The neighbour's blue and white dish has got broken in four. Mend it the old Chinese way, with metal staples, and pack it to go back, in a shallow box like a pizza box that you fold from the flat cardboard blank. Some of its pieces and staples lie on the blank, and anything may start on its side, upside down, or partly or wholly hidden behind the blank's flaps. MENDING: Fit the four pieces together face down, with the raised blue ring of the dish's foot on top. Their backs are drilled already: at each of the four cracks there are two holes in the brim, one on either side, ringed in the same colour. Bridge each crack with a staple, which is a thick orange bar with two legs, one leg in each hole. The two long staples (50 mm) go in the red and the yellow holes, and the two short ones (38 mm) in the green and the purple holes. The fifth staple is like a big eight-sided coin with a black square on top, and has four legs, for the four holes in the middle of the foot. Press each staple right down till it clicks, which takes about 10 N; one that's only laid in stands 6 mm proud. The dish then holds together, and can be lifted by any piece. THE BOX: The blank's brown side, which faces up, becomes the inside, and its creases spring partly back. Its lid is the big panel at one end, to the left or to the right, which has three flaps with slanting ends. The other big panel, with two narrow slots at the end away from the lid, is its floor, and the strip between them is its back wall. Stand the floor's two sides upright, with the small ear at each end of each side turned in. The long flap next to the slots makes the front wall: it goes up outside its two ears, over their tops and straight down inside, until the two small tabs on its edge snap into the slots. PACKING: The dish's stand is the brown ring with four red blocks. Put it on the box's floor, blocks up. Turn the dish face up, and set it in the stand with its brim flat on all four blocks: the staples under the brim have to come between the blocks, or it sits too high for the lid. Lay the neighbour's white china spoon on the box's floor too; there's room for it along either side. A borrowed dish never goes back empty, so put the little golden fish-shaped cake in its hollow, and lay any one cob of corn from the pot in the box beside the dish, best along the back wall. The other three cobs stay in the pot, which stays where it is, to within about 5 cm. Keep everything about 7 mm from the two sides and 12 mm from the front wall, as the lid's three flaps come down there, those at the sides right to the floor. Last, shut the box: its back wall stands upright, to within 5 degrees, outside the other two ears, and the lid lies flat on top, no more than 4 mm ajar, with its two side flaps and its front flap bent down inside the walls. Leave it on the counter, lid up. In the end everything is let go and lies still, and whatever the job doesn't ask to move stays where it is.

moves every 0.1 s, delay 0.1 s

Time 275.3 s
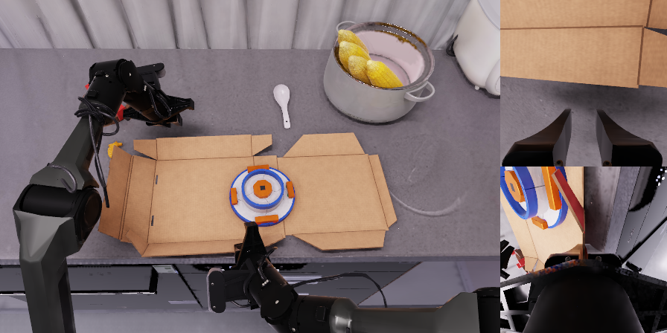C559 R495668308468569565504570428003 L455662383526593527404527503024

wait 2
L502506502500500500476
L504512503500500500476
L505520505500500500490
L506524507
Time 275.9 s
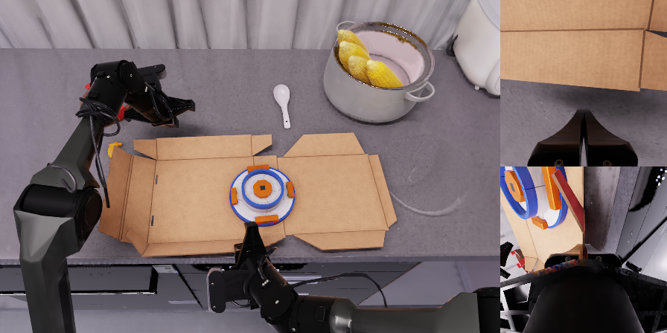C559 R495668308468569565504570428003 L456664383526593526404527503000

L504523508
L504520507
L503516506
L503512501
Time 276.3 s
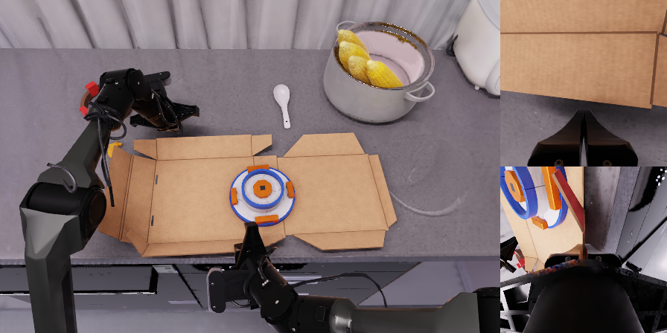C559 R495668308468569565504570428003 L457669384526593526404527503000

L502508498
L501505498
L500498498
L500495497
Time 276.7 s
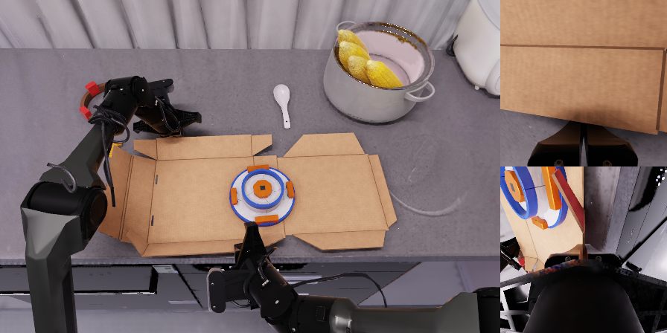C559 R495668308468569565504570428003 L458673382526593525404527502000

L501496497
L501498496
L501499494
L501500495
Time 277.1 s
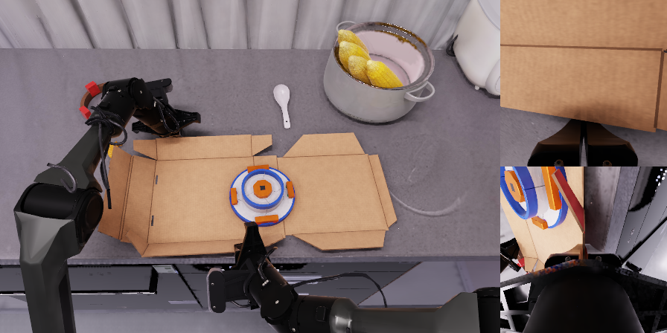C559 R495668308468569565504570428003 L458672381526592528404527502000

L501501496
L501502497
L501502497
L501502497
L501502497
L501502497
L501502497
